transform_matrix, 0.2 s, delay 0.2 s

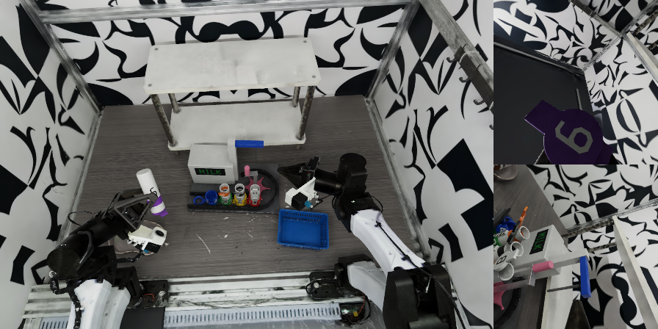R 261 -134 241, 42 90 -12, 36 -4 93, 0. L 138 165 374, 37 -86 34, 81 12 -58, 33. Camera -144 -34 933, 53 -1 -85, -5 -100 -2
right matrix: -0.835 0.358 0.417 0.261 0.432 -0.043 0.901 -0.134 0.340 0.933 -0.119 0.241; gripper: 0.000
left matrix: -0.457 0.807 0.374 0.138 -0.489 0.123 -0.864 0.165 -0.743 -0.577 0.338 0.374; gripper: 0.033

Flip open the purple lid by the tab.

right matrix: -0.970 0.110 0.218 0.234 0.220 0.007 0.975 -0.101 0.106 0.994 -0.031 0.261
left matrix: -0.908 0.104 0.407 0.162 -0.417 -0.112 -0.902 0.131 -0.048 -0.988 0.144 0.313; gripper: 0.018
